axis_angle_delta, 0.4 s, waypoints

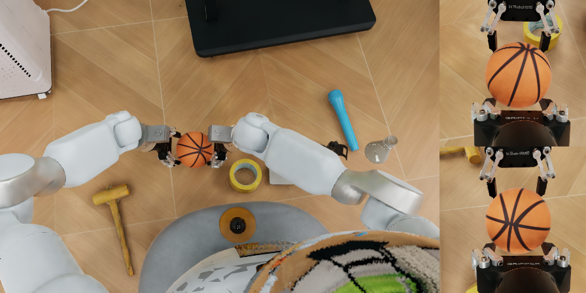R 457 50 115, 18 40 -90, 98 -15 14, 82. L 468 133 113, 7 -43 -90, -98 13 -14, 79. Camera 75 57 1244, 33 -4 -94, -12 -99 0

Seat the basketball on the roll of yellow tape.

right position: -4.1 -7.8 3.7; rotation: -0.09 -0.42 0.90 0.6; gripper: 8.1
left position: -4.2 -8.0 3.8; rotation: -0.57 -0.33 -0.76 0.7; gripper: 7.9
